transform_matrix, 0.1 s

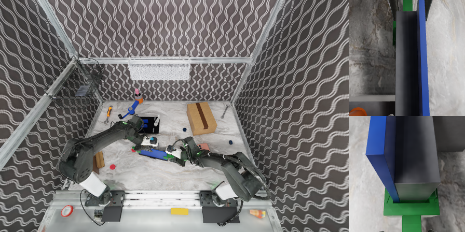R 217 -51 52, 17 73 -67, 97 -23 -1, 34. L 249 74 107, -14 -60 -79, -97 23 0, 22. Camera -105 -61 883, 62 0 -79, 0 -100 1
right matrix: 0.166 0.972 0.166 0.217 0.647 -0.234 0.726 -0.051 0.745 -0.014 -0.667 0.052; gripper: 0.034
left matrix: -0.184 -0.973 -0.142 0.249 -0.766 0.233 -0.600 0.074 0.616 -0.001 -0.787 0.107; gripper: 0.022

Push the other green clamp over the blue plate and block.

right matrix: 0.157 0.974 0.163 0.217 0.632 -0.226 0.742 -0.055 0.759 -0.013 -0.651 0.081
left matrix: -0.172 -0.975 -0.144 0.247 -0.783 0.224 -0.580 0.078 0.597 0.013 -0.802 0.101; gripper: 0.011
